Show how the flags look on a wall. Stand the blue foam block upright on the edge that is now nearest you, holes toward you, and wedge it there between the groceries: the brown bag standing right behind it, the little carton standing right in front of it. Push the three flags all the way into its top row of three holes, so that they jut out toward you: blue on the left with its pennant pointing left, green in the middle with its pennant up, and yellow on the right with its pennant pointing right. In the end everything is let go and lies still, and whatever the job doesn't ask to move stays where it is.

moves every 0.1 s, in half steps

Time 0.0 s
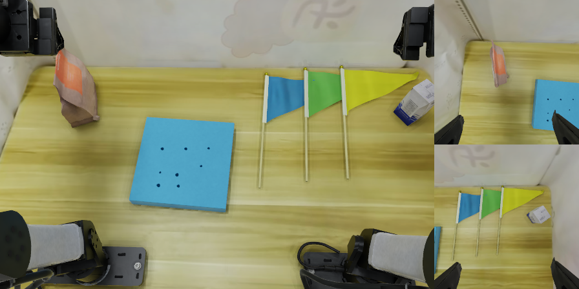C564 R581609342503587549600498498092 L432608344500588548600500500092

L496520514492498501493
L490540526485496499493
L480574549472492499483
L474592561465490497485
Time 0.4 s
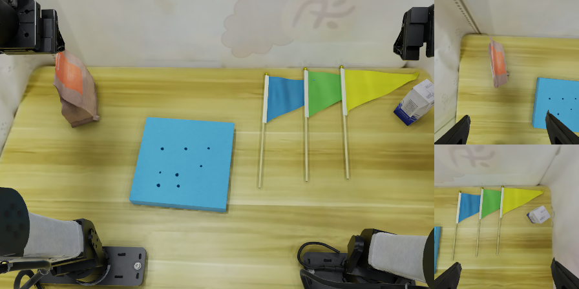C564 R581609342503587549600498498092 L431616349502593537600498501075

L470604571461488498479
L469600573462488500486
L471574566472488503486
L473552559480488504491
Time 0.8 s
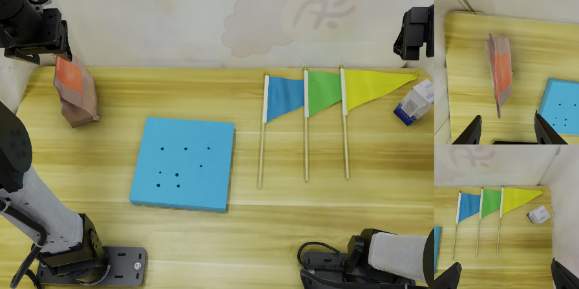C564 R581609342503587549600498498092 L427636360503599513600496506052

L478528543489490504492
L483516533493492504500
L488500521497494505500
L490490514501496504500
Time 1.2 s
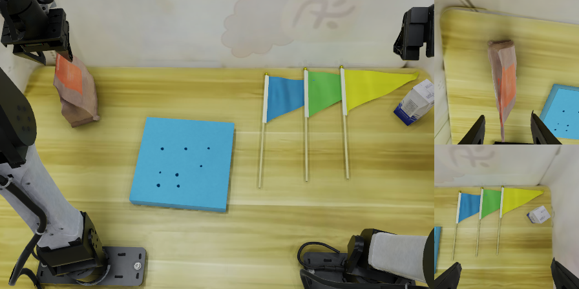C564 R581609342503587549600498498092 L426640363502600506600497509046

L493486511504496505500
L495488510503498503500
L494488508503498503500
L495488510
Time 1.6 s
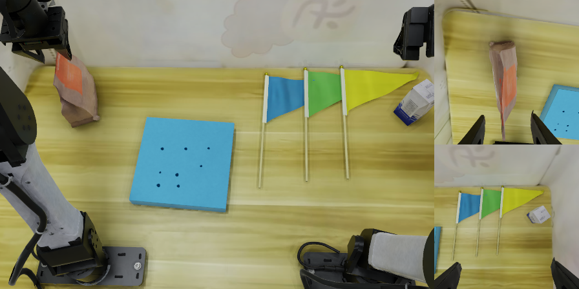C564 R581609342503587549600498498092 L425640364502600507600498509046

L496492508
L497496503
hold
hold
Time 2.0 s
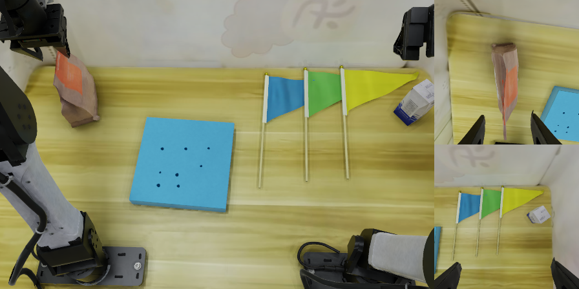C564 R581609342503587549600498498092 L425639365501600508600499510046

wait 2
L500514500
L501526502
L500550500
L501568497
L501564491
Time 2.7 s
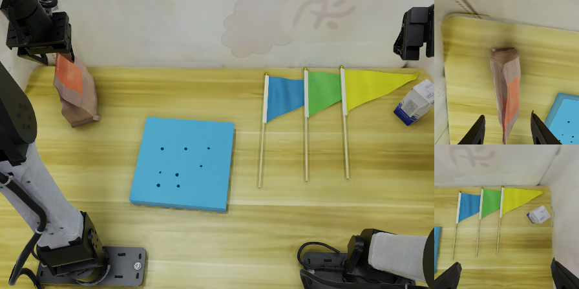C564 R581609342503587549600498498092 L424646366501600508600499510046

L503554489
L503538491498502501500
L501528491
L501510497
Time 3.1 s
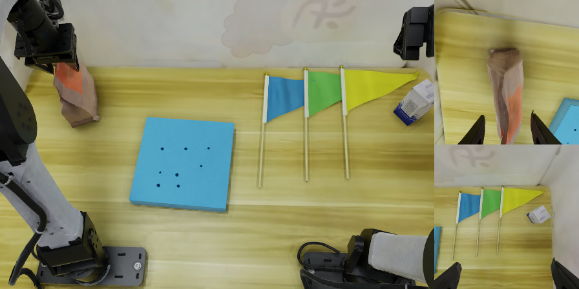C564 R581609342503587549600498498092 L424652366500600507600499510046

L501498504
L501496504
L502496506
hold
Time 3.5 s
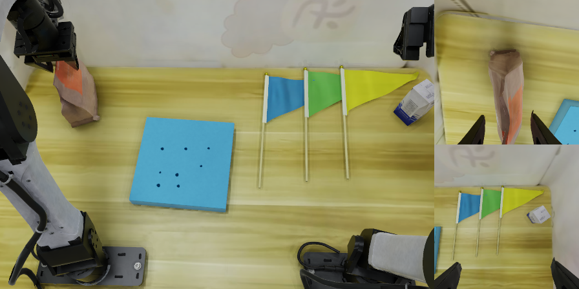C564 R581609342503587549600498498092 L424651367500600508600499510046

hold
hold
L502500499500502500460
L502500499500502500460
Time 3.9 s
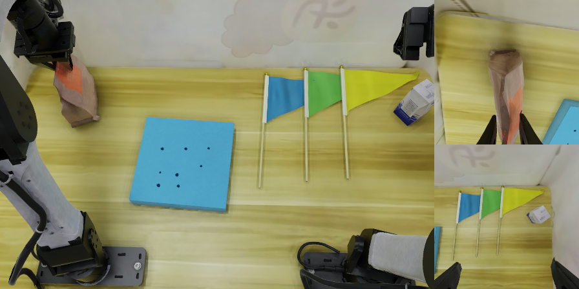C564 R581609342503587549600498498092 L424651367500600508600499510016

L502500499500502500478
L502500499500502500490
L502500499500502500492
L502500499502502499492
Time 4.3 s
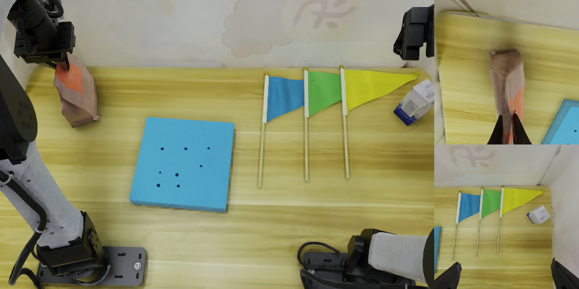C564 R581609342503587549600498498092 L424651367500600508600499510008

L502500499501502497493
L503486497
L501472497
L509454503502508499493
L514440517507516502493
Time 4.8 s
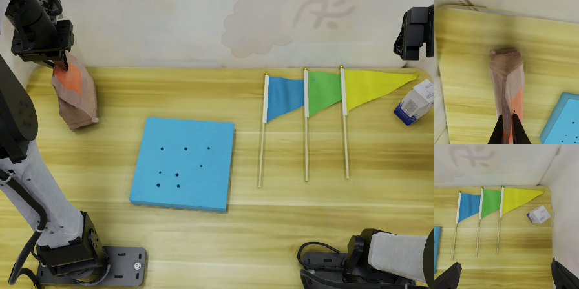C564 R581609342503587549600498498092 L425648366501600505600499508008

L543452524511542503493
L569472526512566505493
L588486524510582505493
L594488524512590505493
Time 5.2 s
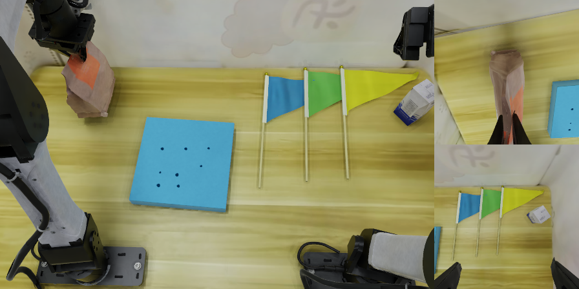C564 R581609342503587549600498498092 L437645368501600506597501475008

L592488525512594505493
L592490525511596503493
L593490527511596503493
L596490530513596500493
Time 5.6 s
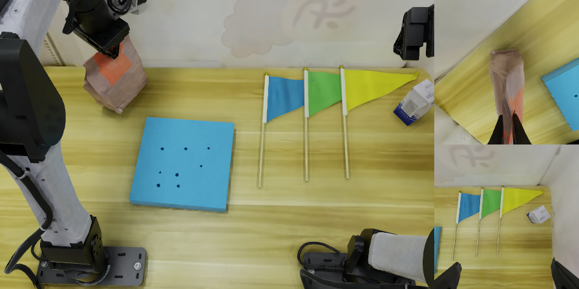C564 R581609342503587549600498498092 L452645370502600508573504432008

L598490531513598500493
L601488532515598499493
L600488530512598498493
L600488528512598498493
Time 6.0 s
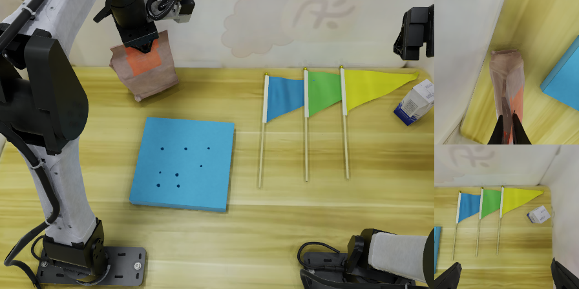C564 R581609342503587549600498498092 L468646374505599510531507405008

L592494525510592499493
L587498520508586499493
L559512514508562498493
L535522510506538494493
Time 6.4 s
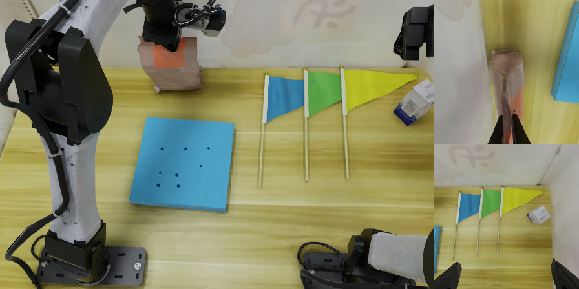C564 R581609342503587549600498498092 L479648377508599509492510401008

L513522506504520494493
L503526497501510496493
L503512497501504496493
L504506499500502494493
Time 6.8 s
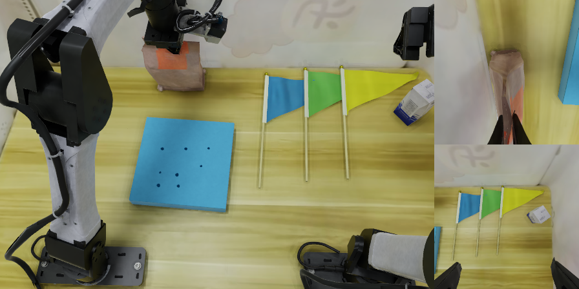C564 R581609342503587549600498498092 L480651377508599510487511401008

L504506499
L504506499
L504506499
L504506499
L504506499
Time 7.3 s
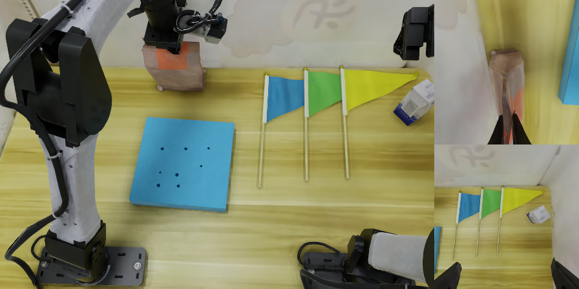C564 R581609342503587549600498498092 L480651377508599510486511402007

L504506499
L506506498
L506506498
L506506500
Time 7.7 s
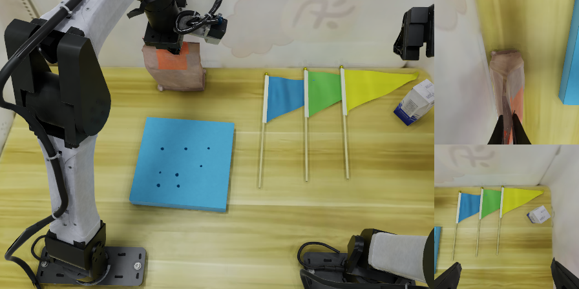C564 R581609342503587549600498498092 L480651377509599510486512402007

L506506500
L506506500
L506506500499500496540
L506506498499500496540
L498504494496500501540
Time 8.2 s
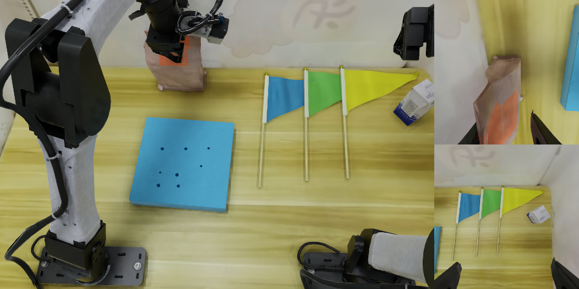C564 R581609342503587549600498498092 L482652377513599510486512402050

L493498498497500505518
L491498499500498506509
L493496504
L494492506504498505500
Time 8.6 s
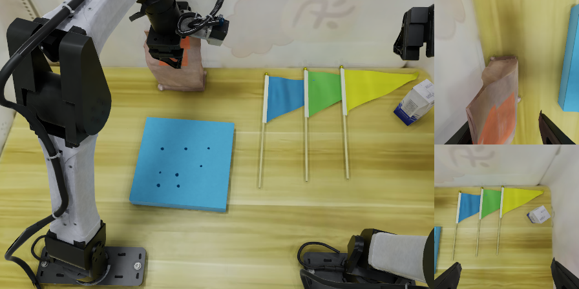C564 R581609342503587549600498498092 L482653377513599508486510402063

L491492505
R481520500501488502500 L471478514
R463542497503474503500 L449468519
R430576493504452505500 L409466525
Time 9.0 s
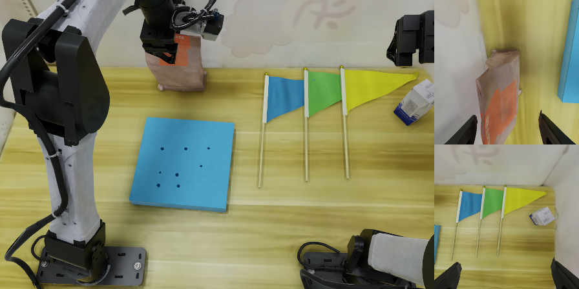C564 R579614343499587550600499504092 L477649378511599509487511401063

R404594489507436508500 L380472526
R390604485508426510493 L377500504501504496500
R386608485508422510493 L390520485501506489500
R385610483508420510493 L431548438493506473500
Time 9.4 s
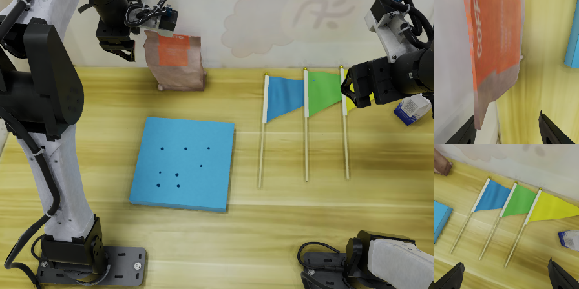C564 R563632342478584549592501538084 L455653379511599507491508401063

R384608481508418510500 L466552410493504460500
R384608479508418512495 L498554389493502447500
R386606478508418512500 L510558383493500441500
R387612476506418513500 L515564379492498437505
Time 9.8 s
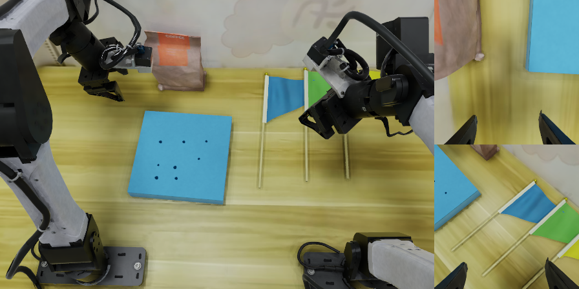C564 R545651341456580540569501572079 L450667361532595500495502400064

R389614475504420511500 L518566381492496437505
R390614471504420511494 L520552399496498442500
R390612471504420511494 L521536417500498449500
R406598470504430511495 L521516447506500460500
